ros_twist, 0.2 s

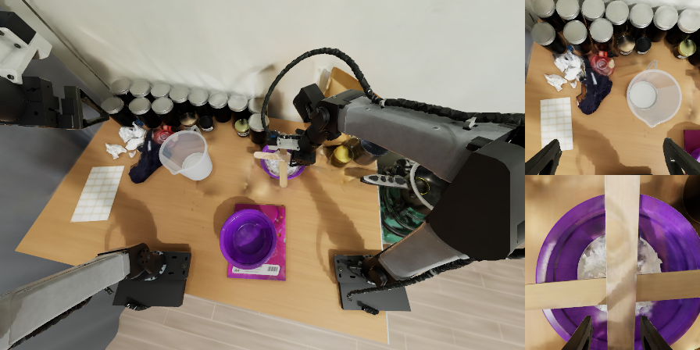R 326 -97 74, 3 26 -96, 99 -11 0, 45. L 277 351 325, 51 1 -86, -3 -100 -3, 93. Camera 57 -2 572, 38 1 -92, 2 -100 0

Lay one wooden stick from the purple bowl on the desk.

right_twist: {linear: {x: -0.002, y: 0.000, z: -0.028}, angular: {x: -0.01, y: 0.02, z: 0.00}}
right_gripper: {position: 0.044}
left_twist: {linear: {x: 0.000, y: 0.000, z: 0.000}, angular: {x: 0.00, y: 0.00, z: 0.00}}
left_gripper: {position: 0.093}
